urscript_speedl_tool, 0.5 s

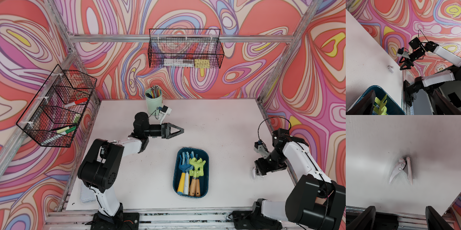R 434 794 311, 3 100 -3, 98 -2 22, 71. L 37 660 449, 100 1 2, 2 -78 -63, 81. Camera 887, 0 77 63, 100 0 0

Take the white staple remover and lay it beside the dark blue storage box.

speedl(in_tool([0.000, 0.000, 0.003, 0.01, -0.01, 0.00]), a=5) # right
rq_move(65) # right
speedl(in_tool([0.000, 0.000, 0.000, 0.00, 0.00, 0.00]), a=5) # left
rq_move(38) # left
